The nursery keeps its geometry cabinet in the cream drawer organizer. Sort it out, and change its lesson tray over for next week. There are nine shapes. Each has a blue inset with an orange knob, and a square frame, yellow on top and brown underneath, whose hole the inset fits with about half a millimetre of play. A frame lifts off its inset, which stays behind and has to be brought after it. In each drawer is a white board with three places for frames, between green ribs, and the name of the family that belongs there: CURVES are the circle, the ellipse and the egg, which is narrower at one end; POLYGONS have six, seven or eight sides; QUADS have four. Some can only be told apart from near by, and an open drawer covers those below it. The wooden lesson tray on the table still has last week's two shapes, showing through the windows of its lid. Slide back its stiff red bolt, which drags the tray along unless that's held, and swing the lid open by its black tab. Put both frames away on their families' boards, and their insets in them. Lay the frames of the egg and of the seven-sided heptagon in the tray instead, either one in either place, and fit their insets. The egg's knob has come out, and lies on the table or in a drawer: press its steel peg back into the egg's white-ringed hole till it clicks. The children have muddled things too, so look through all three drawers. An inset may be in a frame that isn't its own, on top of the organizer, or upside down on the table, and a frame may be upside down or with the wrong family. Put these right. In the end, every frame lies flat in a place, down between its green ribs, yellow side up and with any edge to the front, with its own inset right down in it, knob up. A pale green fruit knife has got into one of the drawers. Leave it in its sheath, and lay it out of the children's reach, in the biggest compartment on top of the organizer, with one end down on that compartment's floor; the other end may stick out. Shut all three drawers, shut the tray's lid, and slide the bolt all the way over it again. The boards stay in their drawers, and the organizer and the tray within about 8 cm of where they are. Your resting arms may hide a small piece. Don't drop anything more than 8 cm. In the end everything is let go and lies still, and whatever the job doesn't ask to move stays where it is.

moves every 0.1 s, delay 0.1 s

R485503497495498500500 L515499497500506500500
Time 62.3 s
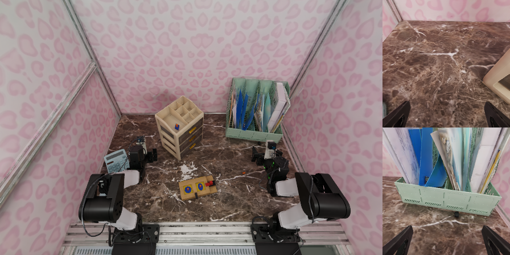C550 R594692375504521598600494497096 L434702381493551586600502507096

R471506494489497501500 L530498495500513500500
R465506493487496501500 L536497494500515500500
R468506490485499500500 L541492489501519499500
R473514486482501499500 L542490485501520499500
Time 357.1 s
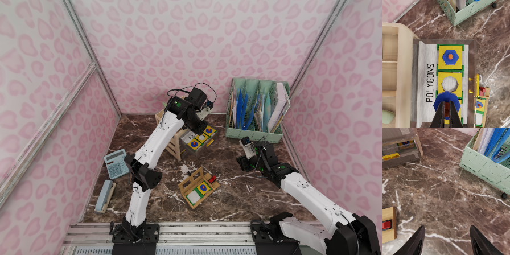C550 R562685357477571567592493539063 L510654376530589533573501432008

L509517506
L507516503
L506499503504501496493
L506488503506500495493
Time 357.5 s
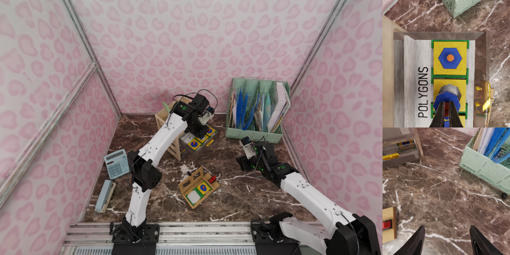C550 R562685357477571567592493539063 L511664377527592529573500431008

L505485502506501494493
L504492500505501495493
L503497499504501496493
L504498500504500497493
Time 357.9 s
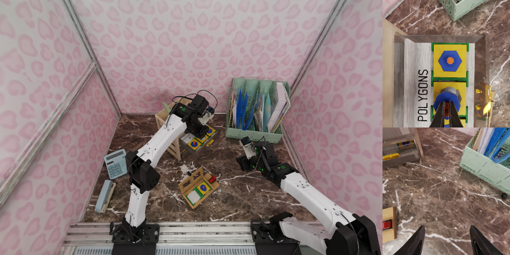C550 R562685357477571567592493539063 L511665377529591531573500431008

L504495501504500496493
L504491501504500496493
L503490500503500497493
L503490500503500497493
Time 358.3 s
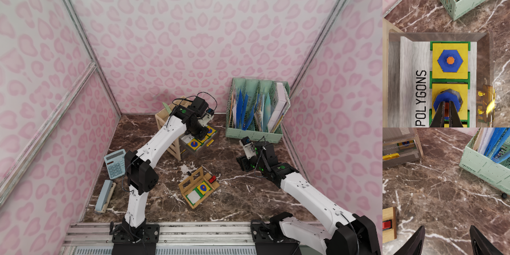C550 R562685357477571567592493539063 L511666378530590531573500431008

L503490500503500497493
L503490500503500497493
L502491499502500498493
L502493498
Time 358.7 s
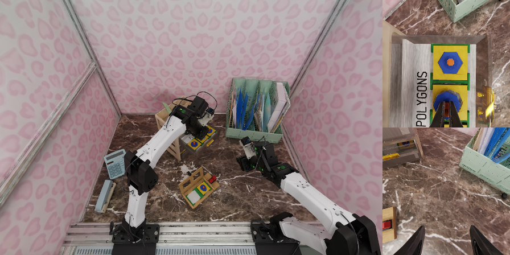C550 R562685357477571567592493539063 L512665378531589533573500431008

L502497498
L502499499
hold
hold
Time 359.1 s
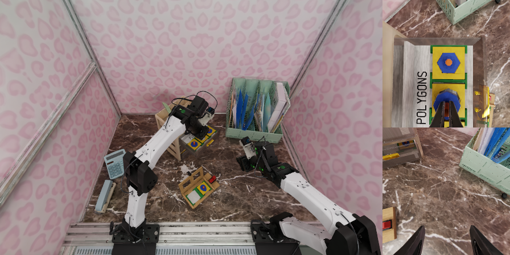C550 R562685357477571567592493539063 L512664378531589533572500431008

hold
L500500500
L500501499
L500502499499499501493
L500503498
L499503498
L499503499
L498503499
L498503499
L498503499
L498503499
L498503499
L498503499
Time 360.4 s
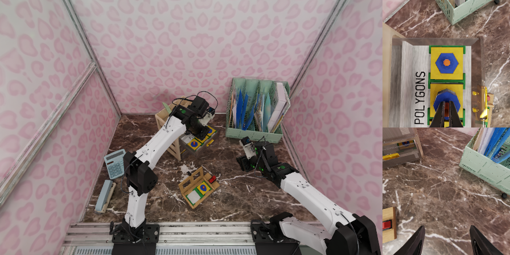C550 R562685357477571567592493539063 L513664377532589533573500431008

L498503499
L498503499
L498502499
hold
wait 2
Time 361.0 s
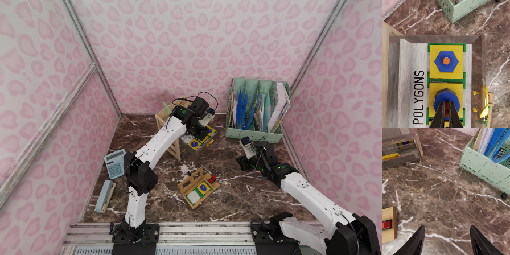C550 R562685357477571567592493539063 L512665377531589532573500431008

L499499501
L498499502499500500493
L497499502
L498499502
L500498503
L500498504
